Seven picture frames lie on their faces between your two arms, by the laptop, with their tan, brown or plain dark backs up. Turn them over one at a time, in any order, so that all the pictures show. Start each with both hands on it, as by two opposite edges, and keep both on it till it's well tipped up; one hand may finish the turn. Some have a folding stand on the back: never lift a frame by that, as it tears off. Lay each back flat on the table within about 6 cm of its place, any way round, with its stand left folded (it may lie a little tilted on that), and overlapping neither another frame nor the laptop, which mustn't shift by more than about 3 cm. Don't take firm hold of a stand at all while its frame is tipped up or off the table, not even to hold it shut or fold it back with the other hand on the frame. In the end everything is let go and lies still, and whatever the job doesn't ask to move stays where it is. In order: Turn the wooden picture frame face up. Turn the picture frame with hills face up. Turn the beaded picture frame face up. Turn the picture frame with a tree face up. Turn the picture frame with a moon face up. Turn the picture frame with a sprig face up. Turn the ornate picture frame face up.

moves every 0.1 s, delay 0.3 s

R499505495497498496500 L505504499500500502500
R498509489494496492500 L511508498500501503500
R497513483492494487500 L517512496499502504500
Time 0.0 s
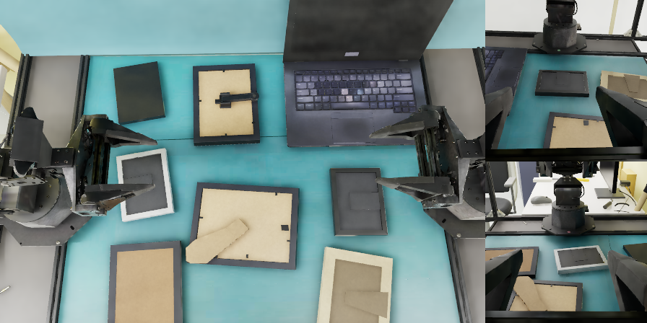C573 R547627289400498500500499600065 L463631289600505502502497400065

R497513479490493484500 L521512494500503504500
R498514478490493483500 L523511492500504504500
R500514478490494482500 L524509491500504504500
R501514477490495482500 L525509490499505504500
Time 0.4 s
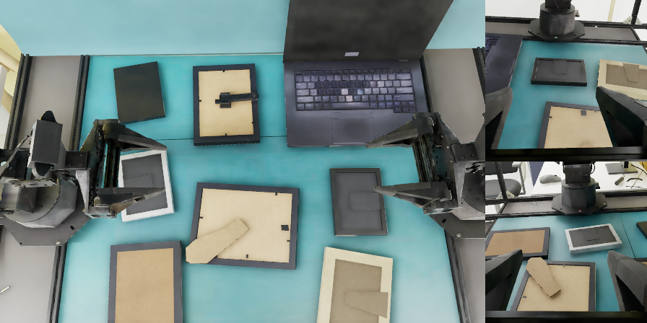C573 R547632286401511496496506600065 L467637288599512501502495400065

R503514476491495481500 L526510489498505504500
R505516477493496481500 L526511488499505505500
R506516478494498481500 L527512487499505506500
R506518478496499480500 L529513486498506507500
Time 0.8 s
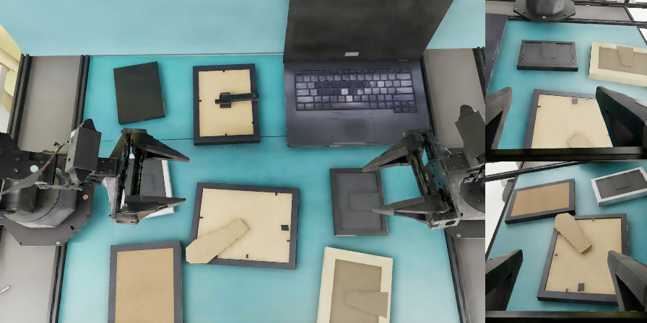C573 R548640278408535485493523597065 L476645284597522495497492400065

R507519477498500480500 L530514485498506507500
R507519477500501482500 L531515484499506508500
R507519477502501483500 L532516483500506509500
R505513482502500488500 L525511486500505506500
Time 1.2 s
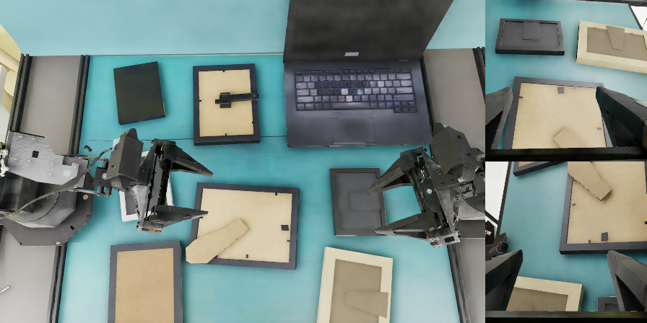C573 R551649270420558481500531595065 L485653280594533488492488401065

R505514481503501490500 L525510487501504506500
R506516479504503491500 L527512485501504507500
R508519475505502490500 L529514482501505508500
R508518476507502493500 L530514481502504507500
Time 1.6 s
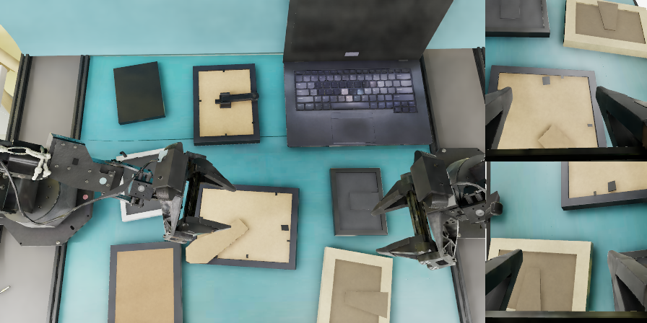C573 R553656264432571484508530595065 L493660276589543483488485402065

R508519477507502495500 L531513482504504506500
R509520476508501497500 L531514480504503506500
R504510483505500499500 L521504487503502502500
R505509484506500501500 L521503486503502501500
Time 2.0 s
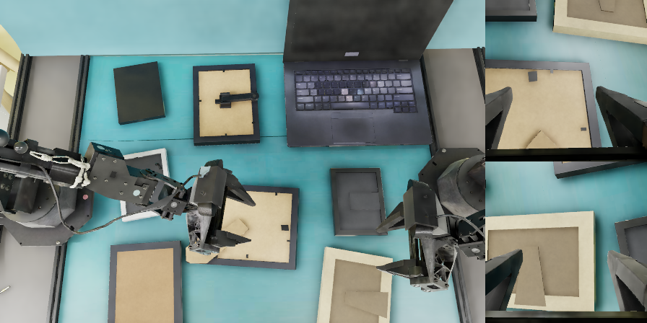C573 R558667256442581493518521596065 L504671269581555479486484402065

R506513482506501502500 L525505484503502501500
R510517477507500503500 L529509480503502502500
R506509483505499503500 L521501484
R506510485505498505500 L521501484502501500500
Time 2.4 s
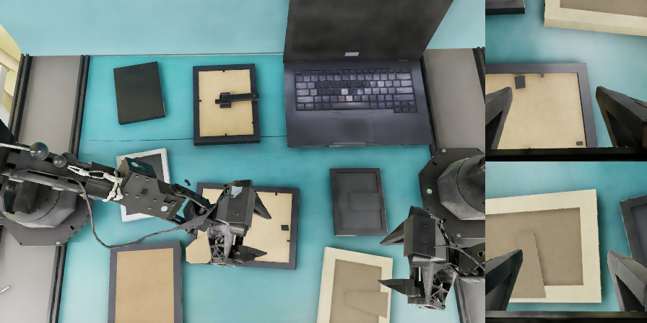C573 R561674251444583501522514597065 L511678264576562480485487402065

R508514483506499506500 L525503482503501500500
R513519479507498507500 L528507477504502501500
R509511485505497505500 L520499483
R508511487505496507500 L520499482502501499500
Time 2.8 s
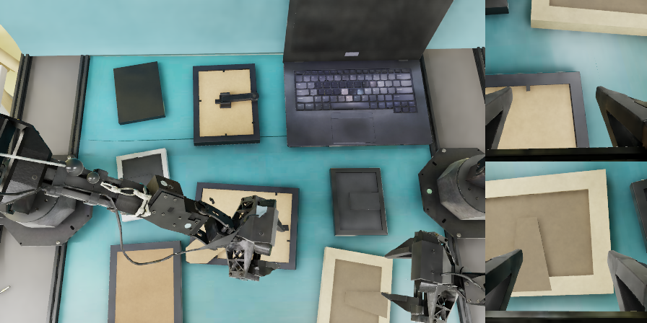C573 R564680246443582506522509597065 L517684259573566481484488402065

R510515486505497510500 L525501481502501499500
R514518483505495511500 L527504478503501500500
R510511487504495508500 L520497481
R508509492504495507500 L517494483501500498500
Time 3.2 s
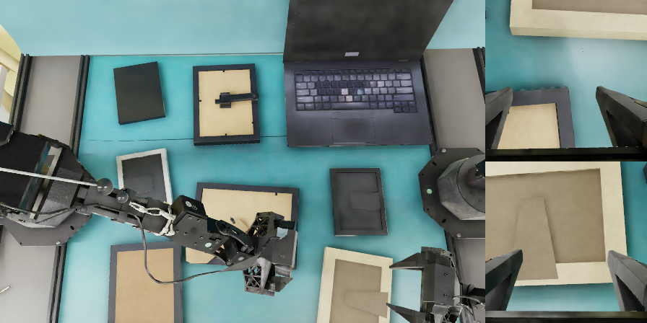C573 R569687240436576511521504598065 L525692252570570483484492402065

R507508493503496508500 L517492486
R508508493502495508500 L517491486501500497500
R507506494502495507500 L516489487502501497500
R505504496502496506500 L514486488501500497500
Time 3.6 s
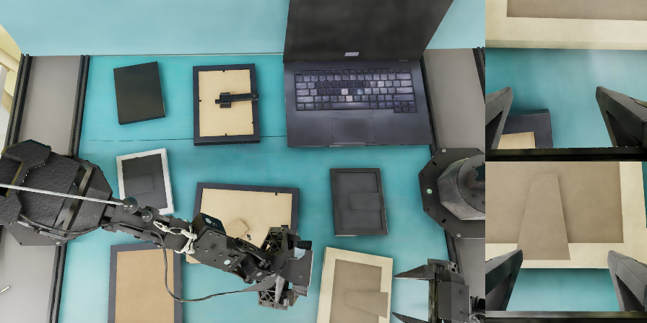C573 R573693236430570511516501599065 L530698247568572485484495401065

R503502499502498504500 L511484492500500497500
R503500499501498504500 L510482493500500496500
R503500499500498505500 L510482493500500496500
R503500498500497505500 L511483492500501496500
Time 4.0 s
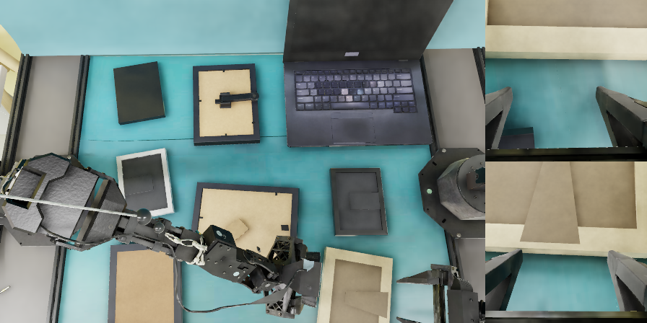C573 R576696234426566509512499599065 L533702244567573487484497401065

R503500498501497505500 L511483491500501496500
R503500499501497504500 L511483491500501496500
R502498500501498503500 L509481493500500496500
R500497501 L507480495499500496500
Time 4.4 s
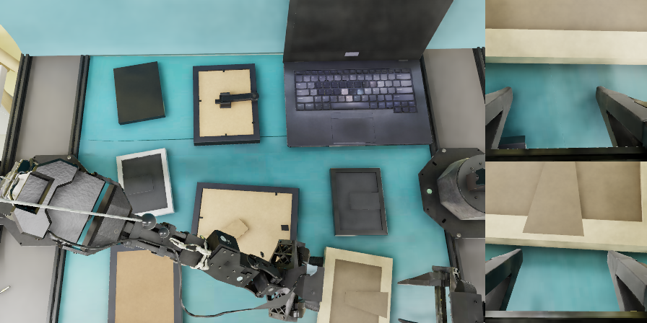C573 R577698233424564508511500599065 L534703242566574487484498401065

R499496502 L506480497499500496500
R499496501 L505481496499501496500
R499496501 L505481496499501496500
R499495501 L505480497499501496500
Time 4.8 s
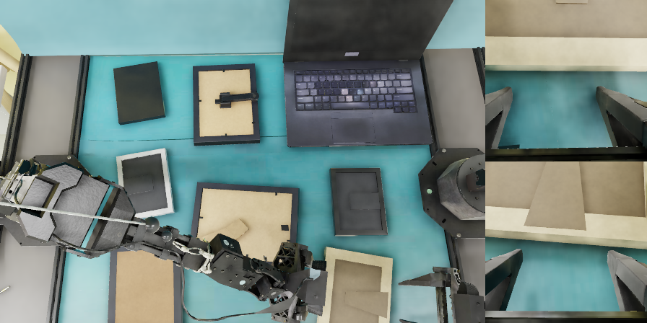C573 R577699233422563508509499600065 L535703241567574488484499401065

R500496501 L505481496499500497500
R500496501 L504482498499500497500
R500497499 L505482498499500497500
L503488500
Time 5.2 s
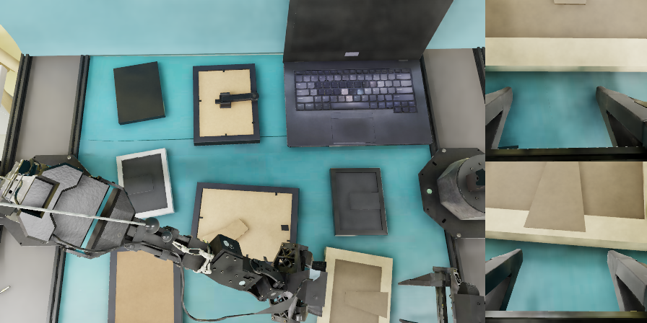C573 R577698233422562508509499600065 L535703241567573488484499401065

L502493500
L501497501
L501498501
hold
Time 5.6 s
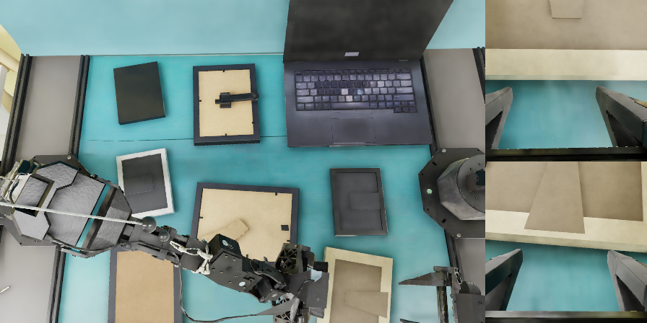C573 R577698233421561507508499600065 L536700240568572487484498401065

hold
hold
hold
hold
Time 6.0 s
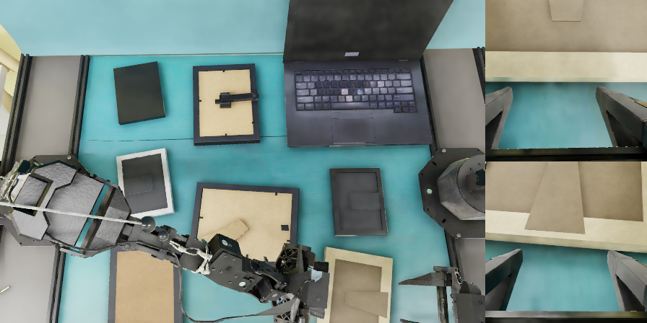C573 R577697233421561507508499600065 L536699240569572487484498401065

hold
R500507500500500499500 L500508500
R499513501500500498500 L499513500500500501500
R499514501 L499515500
R498513502500500498500 L498520500501500503500
R497512503 L498523501501500504500
R498511503501501498500 L497526502501499505500
R498511504 L497526502501499504500
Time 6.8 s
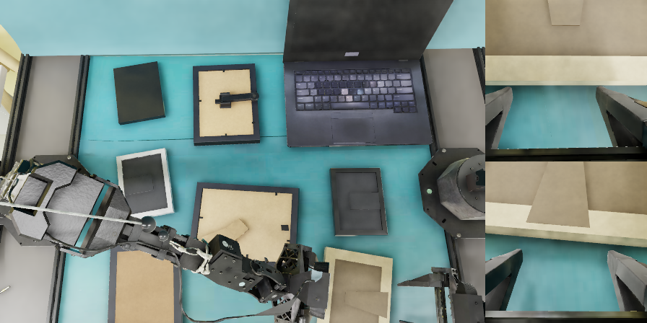C573 R578700232422563506507500600065 L537699240570571487483498401065

R498509503 L497523502501499504500
R498509503500501499500 L497523502501500504500
R497510504 L498523500501500504500
R498510503 L498523501501500503500
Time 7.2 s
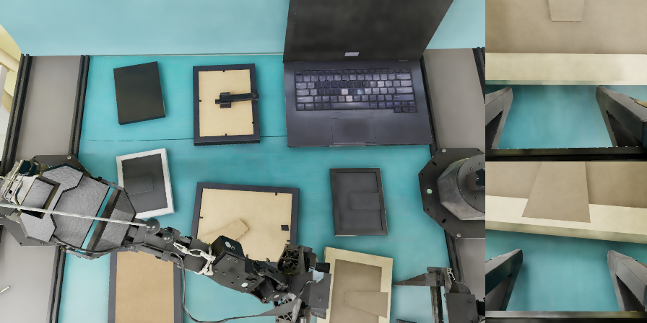C573 R577703232423564506507500600065 L537701240568572487484498401065

R499510504500502497500 L497520501
R500510505501502497500 L496518501
R500510505501502497500 L496518501
R500510505500503497500 L496518502500500503500
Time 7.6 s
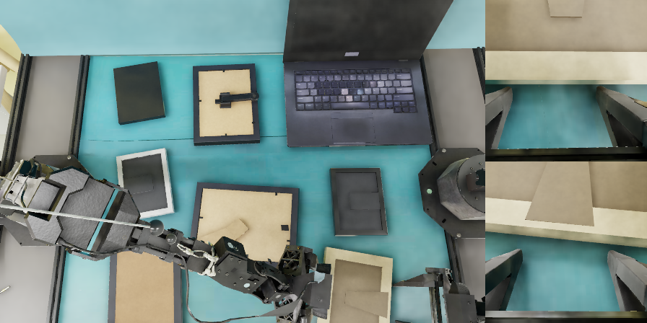C573 R577703232422563504506500600065 L538703240568572488484498401065

R500509504500503497500 L495518501500500503500
R500510505500503497500 L495517502500499503500
R499510505501502497500 L495517503501499503500
R499510506501502497500 L495516503500499503500
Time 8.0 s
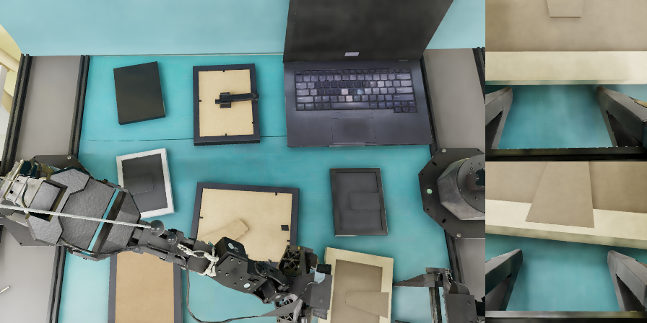C573 R577703232422563504506500600065 L538703240568572487483498401065

R500510505500503497500 L494516502500500504500
R500509505500502497500 L494517503501499504500
R500510505500502497500 L495516503500499504500
R500510505500503497500 L494517503501499503500
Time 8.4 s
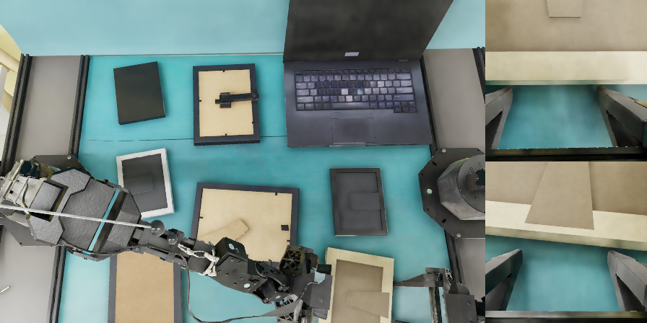C573 R576703232422563504506500600065 L538703240568572487482499402065

R500510505500503497500 L494516503500499503500
R500510505500503497500 L494516503501499503500
R500509505500503497500 L494516503501499504500
R500509505500503497500 L493516503501499504500
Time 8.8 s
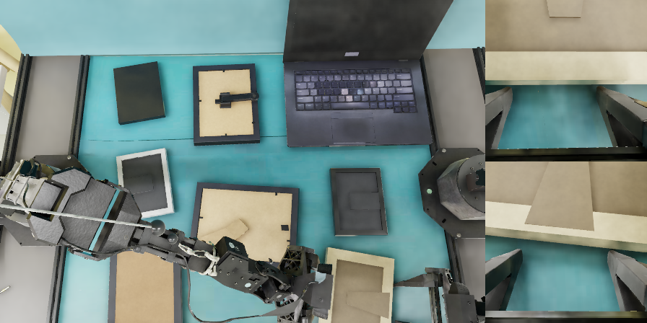C573 R576703231422563504505500600065 L538703240568572487483498401065

R498505505500503497500 L495509502500499503500
R497500505500503497500 L498502502
R496501505500503497500 L499503502
R495501506500503498500 L500503502
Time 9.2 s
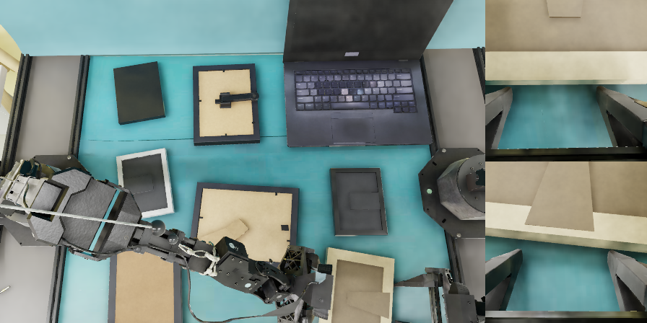C573 R576703231422563504505500600065 L539703240568572487483498402065

R496502504 L501503501
R496502504 L501503501
R494502504 L502503501
R493502504 L503502501
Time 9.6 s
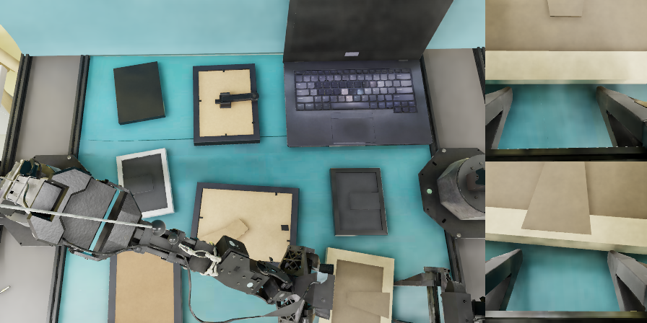C573 R576703232424565505507501600065 L538703240567573487484498401065

R492502504 L503502501
R491501504 L504501502
R491501505 L503502502
R491502505 L504501502
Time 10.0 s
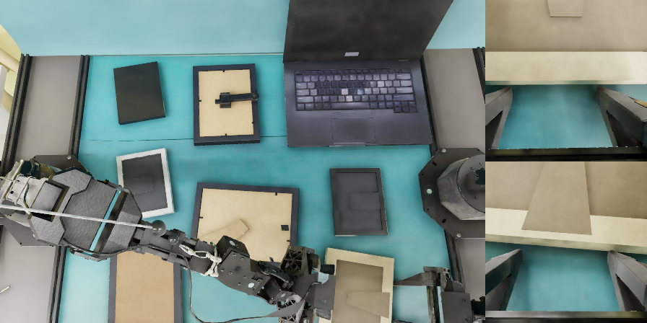C573 R576703232424565505507501600065 L538703240566574488484498401065

R491501505 L504502502
R491501505 L504501502
R491501505 L504501502
R491501505 L503502502
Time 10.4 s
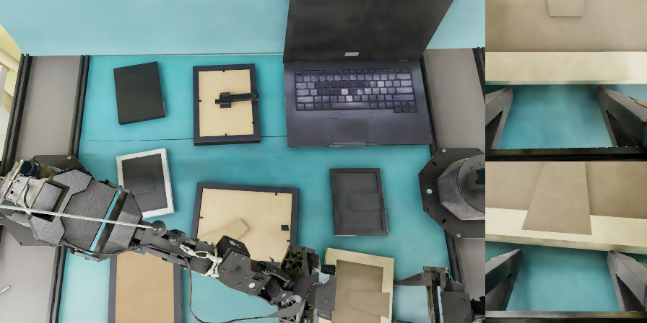C573 R576703232424565504507501600065 L538703240566574488484498401065

R491501505 L503502502
R491501505 L503502502
R491501505 L504502502
R491501505 L503502502
R491501505 L504501502
R491501505 L504501502
R491501505 L503502502
R489499503 L504500502500500498500
R487497501501502499500 L505497502
R485493500506502499500 L505497502
R482489500511503500500 L504498503
R482487501516503500500 L505497504
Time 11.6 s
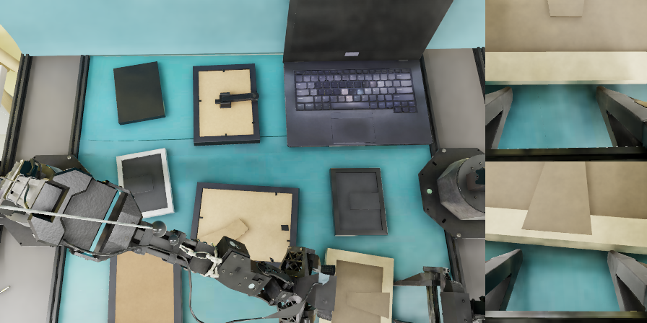C573 R576703232425566504506501600065 L538703239566574488484498401065

R482486504519503500500 L505497504
R482487507519506500500 L505497505
R481488508518509499500 L506497506
R482489508512515501500 L505498506
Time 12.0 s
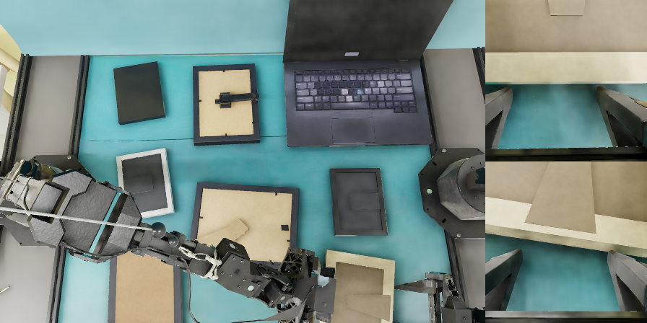C573 R575701230427567512503486599065 L538703239566574488483499401065

R484491507506520502500 L504499506
R489491507503521505500 L503499505499500499500
R494491505501519506500 L503499505
R495490505501516510500 L503500505
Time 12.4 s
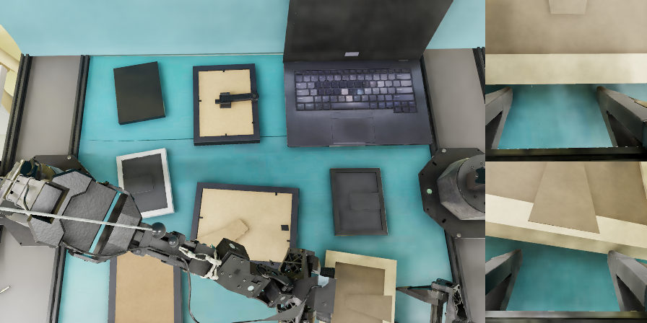C573 R574698231429564529511469594065 L538703239566574488484498401065

R494490502501515513500 L502500504
R492490502501509511500 L501501503500499500500
R491490501501504509500 L500501503
R491491500500501507500 L500501502
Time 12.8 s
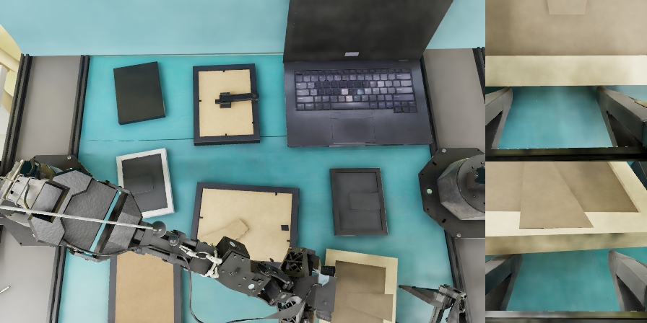C573 R572694233432557545533469589065 L539703239567573487483498401065

R493494500500501504500 L500501502
R493495499499500502500 L500501502
R493494500498501502500 L500501502
R491492501498501502500 L500501502
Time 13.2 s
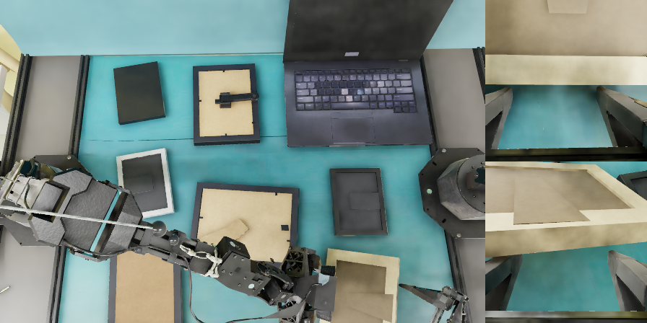C573 R570691234428550549539470587065 L539703239567573487483499401065

R491491502498501502500 L500501501500500501500
R492493502
R494495502
R496497502
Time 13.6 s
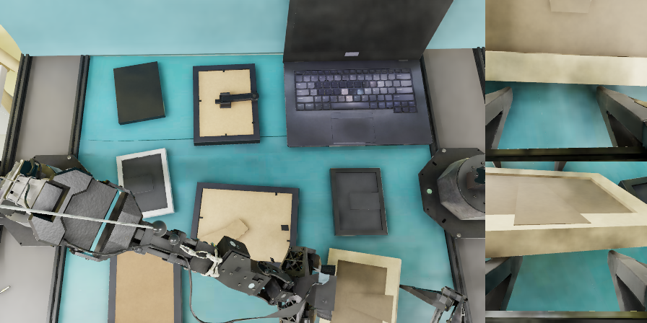C573 R569690233428549548539471588065 L539703240567573488484498401065

R496497502
R496497502
R496497502
R496498501
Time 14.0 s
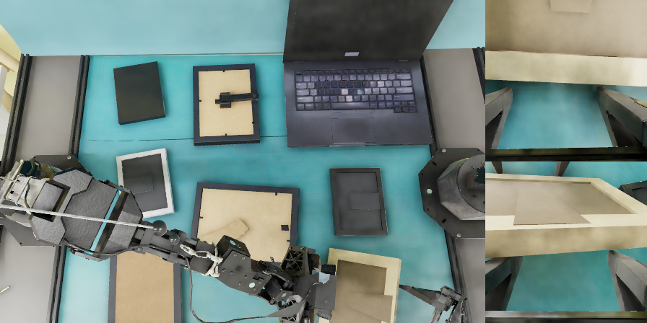C573 R569689233427549548539472588065 L539703240566574488484498401065

R497499502
hold
hold
hold
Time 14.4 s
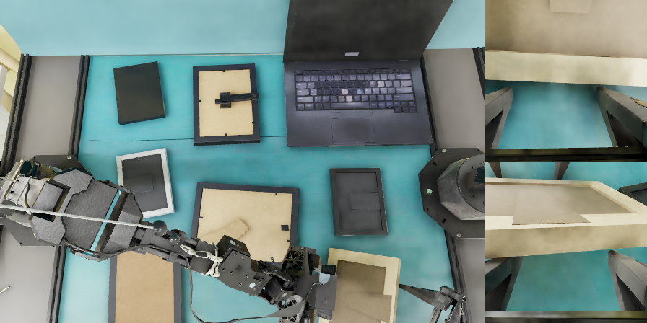C573 R568689234427549549540472587065 L539703240566574488483498401065

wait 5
R499495499499498502500 L501497500
R498490500499496503500 L503492500
R499485499496492506500 L513491498499500497500
R501483498493490508500 L524489496499499495500
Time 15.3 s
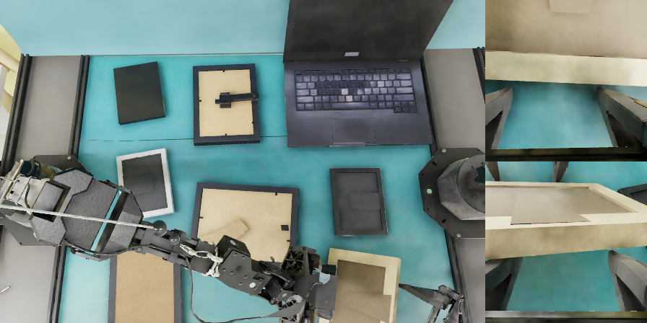C573 R567688234427549549540473587065 L539703240566574488483498401065

R507486497491488508500 L531491494499499494500
R512490496491487507500 L533492494499500494500
R516493495492488505500 L534494494499500494500
R519495495492489504500 L534497496499499494500
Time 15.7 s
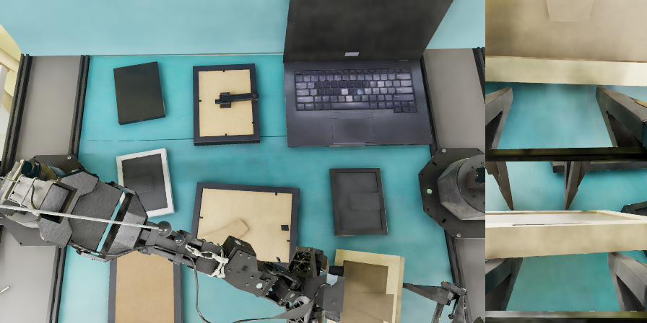C573 R567683234420546539534481592065 L544701239569572487483498401065

R520496496493491503500 L534496494499499493500
R521497496495493502500 L535495494499500492500
R523497496497495501500 L535494494499500491500
R524497496498497501500 L536494494498499491500
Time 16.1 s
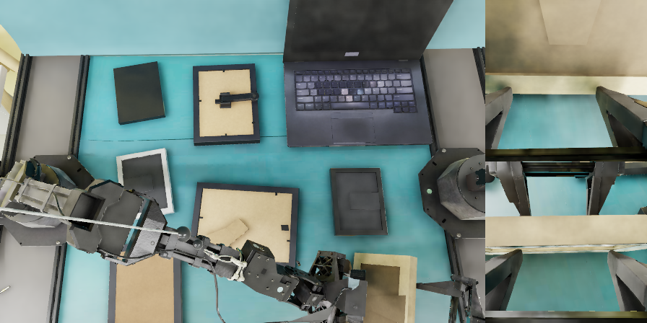C573 R573679233413544523523494597065 L556700237574566487484498401065

R521498498 L531493495499499491500
R518499499 L526492496499499491500
R511500498 L509484497499501494500
R506501498 L494475501499501496500
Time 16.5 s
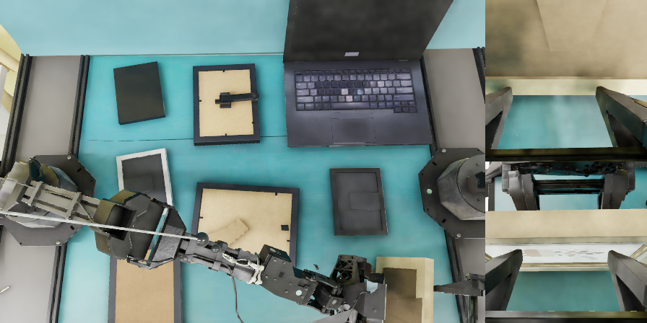C573 R580677231411543516517500599065 L568700235580558486484498401065

R503502498 L484462502499501497500
R502502498 L482443501499501496500
R502502498 L486444500499501495500
R501502498 L484447499498502495500
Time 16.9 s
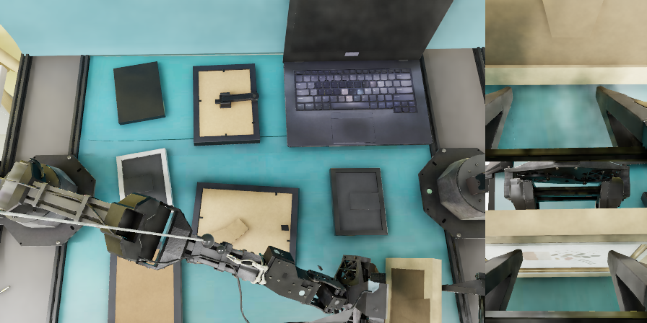C573 R583677231411543516517499599065 L570701235582556486484499401065

R500501498 L481448499498502495500
R499502499 L484452498499502495500
R498502499 L491463497500501496500
R496502500 L495476496500501497500
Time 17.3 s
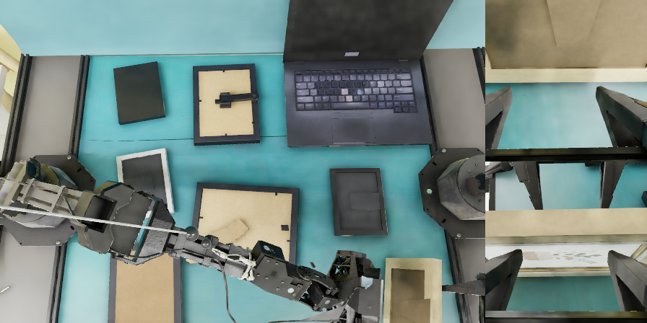C573 R584677231411543516517500599065 L563688237583553485483498401065

R495501500 L497482496499500497500
R494501501 L497481495499500497500
R486501503 L498480494500501497500
R478502505 L498480495500501497500
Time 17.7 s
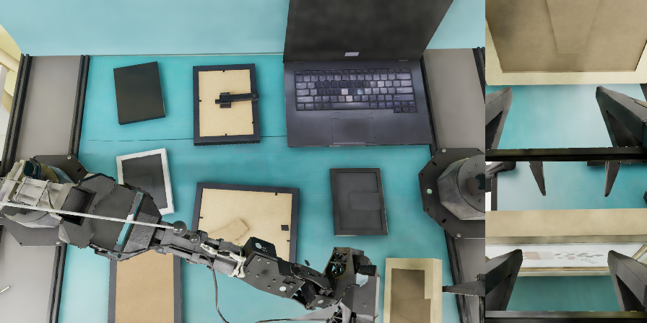C573 R583677231411543515517500599065 L562683237584552485483498401065

R470502509 L498484494499501497500
R467501510 L497493495
R471500509 L498497496
R476501507502501499500 L500499498
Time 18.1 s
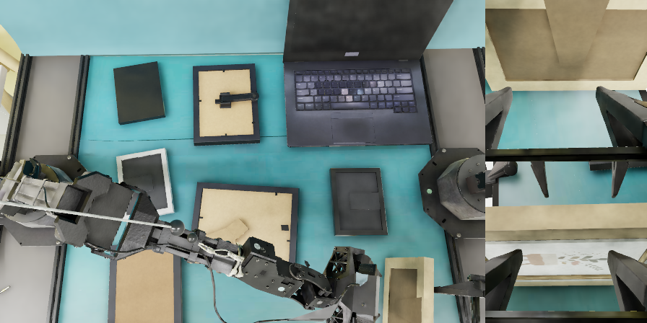C573 R579677231411543515517501599065 L562680237585550485484498401065

R499508503502500497500
R520515499501499495500
R528517496500498495500 L501499501
R525526496500498492500 L500499500
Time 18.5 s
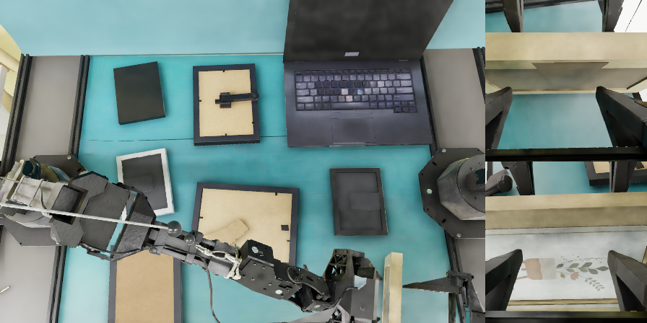C573 R570677233412544516518501598065 L561679236586549484483498402065

R519535498500499490500
R515535500500500490500
R508538501499500487500
R501541503498500484500
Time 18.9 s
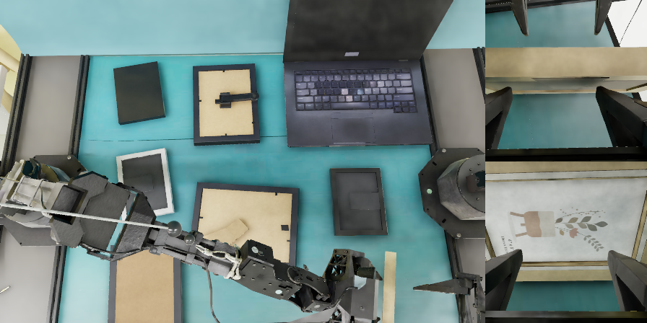C573 R578685231416552514517501599065 L561679236586549484483498401065

R496535506499500486500
R489527509500501490500 L496502501500500501500
R485522508501501492500 L492506502501500503500
R486515509502501495500 L489508502501500504500
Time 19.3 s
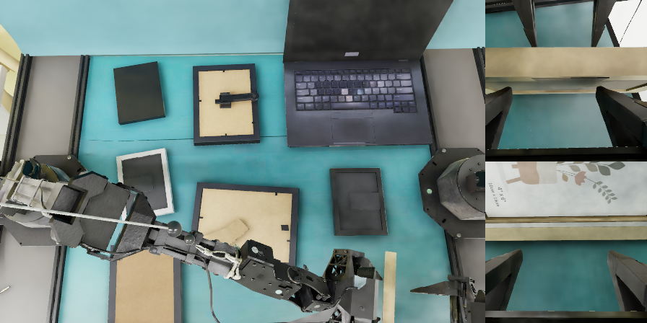C573 R581696230424564511516501599065 L561679236586549484483498401065

R489509509502500497500 L488511502501500504500
R495505507 L484516503502500505500
R498503506 L481521504502500507500
R499503506 L477525503502500508500
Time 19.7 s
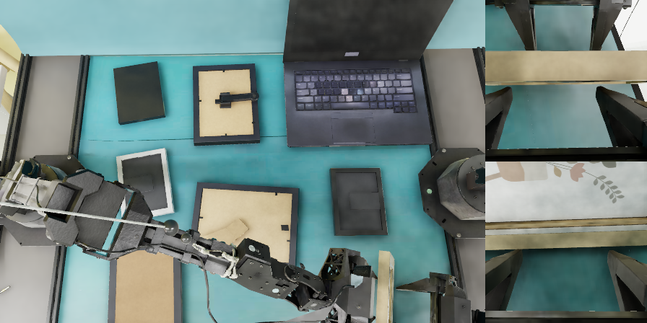C573 R576702230430570511518502598065 L559680237584552484483498401065

R499503507 L476527503502500508500
R499503507 L477528503502500508500
R499503507 L478530504502500508500
R499502505 L481530503502500507500
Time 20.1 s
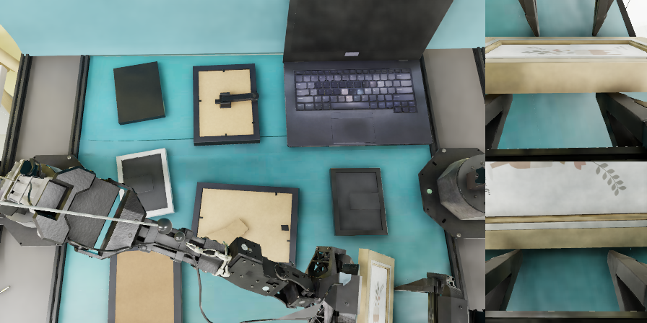C573 R576702230430570510517502599065 L552686238580558485484498401065

R499501503 L484529502501500506500
R500501502 L489522501501500505500
L492521501501501504500
L493524501501501504500
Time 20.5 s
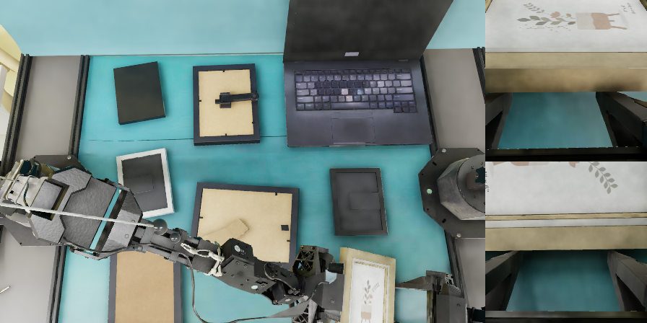C573 R575703232430571511517500599065 L545695239575565487484498401065

L494522501501501504500
R499500500 L492521502502500504500
L490520503502500504500
L488519503502500504500
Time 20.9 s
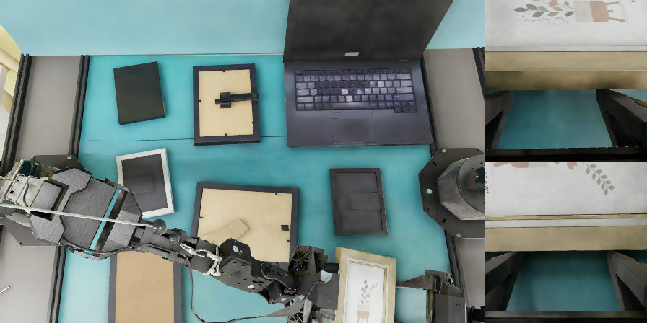C573 R575703232430571512516500599065 L543698239574566486484497401065

L488516503502500504500
L490512502501500503500
R501500500 L492505501
R501500500 L492501502
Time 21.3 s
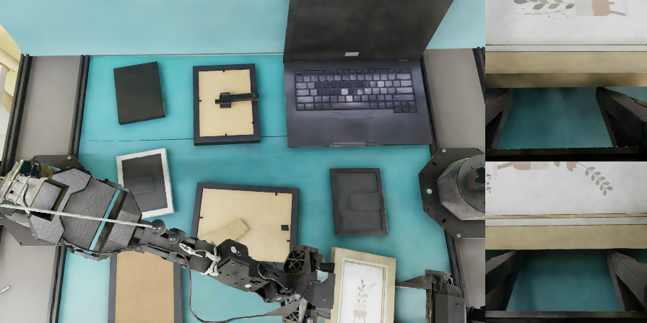C573 R575703232430571512517500599065 L541701240572568487484498401065

R502500500 L492499501501501501500
R502499500 L493503501
R502500500 L495505500
L496507500
